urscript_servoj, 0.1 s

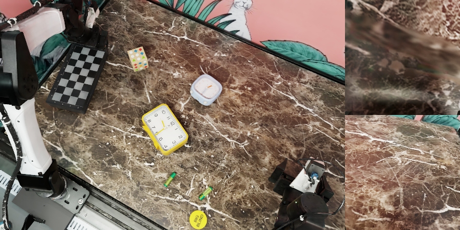R joints 5 88 17 46 12 -7, 368 -300 82, 91 -12 -41, -4 -98 20, 96. L joints 23 128 95 -36 3 8, 471 490 31, 34 9 -94, 24 -97 0, 90. Camera 134 -11 753, 29 15 -94, 47 -88 0
servoj([0.0914, 1.5395, 0.3038, 0.8062, 0.2159, -0.1175]) # right
rq_move(0) # right
servoj([0.4009, 2.2375, 1.6626, -0.6328, 0.0479, 0.1363]) # left
rq_move(17) # left

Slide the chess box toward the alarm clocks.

servoj([0.3999, 2.1257, 1.4463, -0.5509, 0.0573, 0.1576]) # left
rq_move(18) # left
